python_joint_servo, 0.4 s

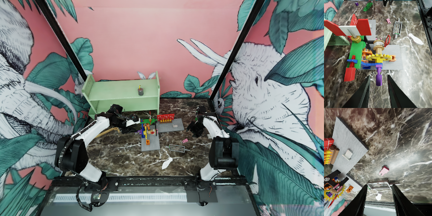R joints -3 94 69 -60 -16 35, 305 -272 96, 8 26 -96, -59 -76 -26, 49. L joints -13 92 69 -47 40 64, 314 118 145, 10 -69 -72, -99 -11 -3, 35. Camera -106 -46 891, 63 -2 -77, -1 -100 2
right.servo_j([-0.052, 1.633, 1.200, -1.048, -0.274, 0.611])
right.gripper.move(0.049)
left.servo_j([-0.232, 1.613, 1.196, -0.813, 0.698, 1.124])
left.gripper.move(0.035)

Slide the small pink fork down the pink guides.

right.servo_j([-0.054, 1.668, 1.234, -1.115, -0.263, 0.706])
